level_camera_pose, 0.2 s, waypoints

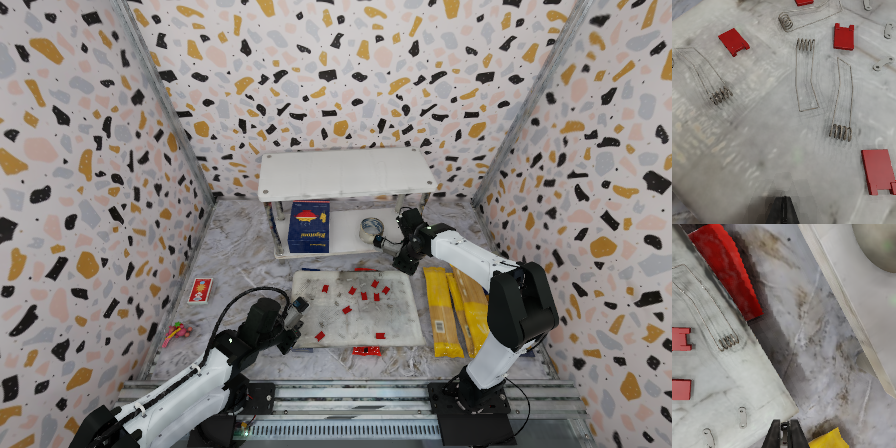R 217 763 492, -11 95 29, 46 -21 86, 5. L -94 805 305, 54 69 48, 67 0 -74, 0. Camera 864, 1 76 65, 100 -1 0
R554691373489595529546479586005 L476701326554569548567500426000

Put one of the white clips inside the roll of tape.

R543672388477570568563457565002 L476702326553570548567500426000
